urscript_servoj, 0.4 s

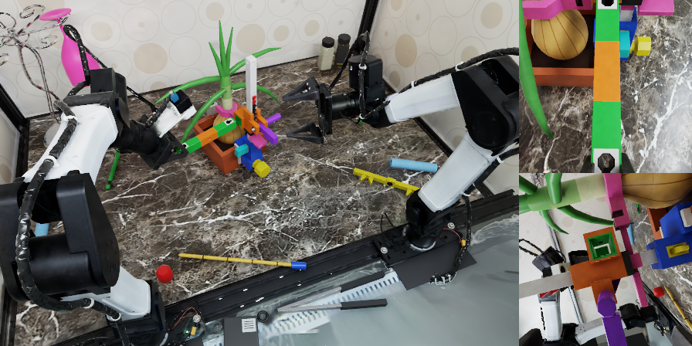R joints 8 85 36 27 -69 80, 301 -103 189, 19 97 -12, -22 -8 -97, 94. L joints -11 81 66 -51 35 54, 295 156 178, 22 -61 -76, -95 -32 -1, 18. Camera -237 166 730, 59 -21 -78, -34 -94 0
servoj([0.1393, 1.4812, 0.6337, 0.4634, -1.2128, 1.4023]) # right
rq_move(1) # right
servoj([-0.1964, 1.4199, 1.1532, -0.8889, 0.6027, 0.9435]) # left
rq_move(207) # left

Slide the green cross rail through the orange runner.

rq_move(0) # right
servoj([-0.2265, 1.4237, 1.1677, -0.8862, 0.5777, 0.9298]) # left
rq_move(255) # left
